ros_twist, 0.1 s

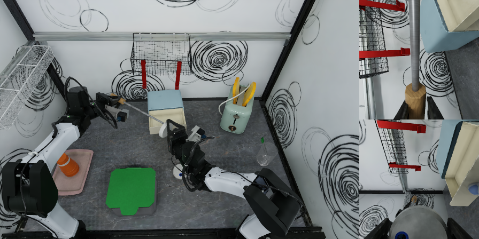R 359 -26 241, 90 43 1, 0 1 -100, 73. L 492 192 267, 77 -55 -34, -28 20 -94, 22. Camera -132 -48 895, 63 -2 -77, -2 -100 1

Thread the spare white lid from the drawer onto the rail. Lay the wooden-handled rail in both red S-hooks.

right_twist: {linear: {x: -0.008, y: 0.006, z: 0.002}, angular: {x: 0.00, y: 0.00, z: 0.00}}
right_gripper: {position: 0.060}
left_twist: {linear: {x: 0.000, y: 0.000, z: 0.000}, angular: {x: 0.00, y: 0.00, z: 0.00}}
left_gripper: {position: 0.000}
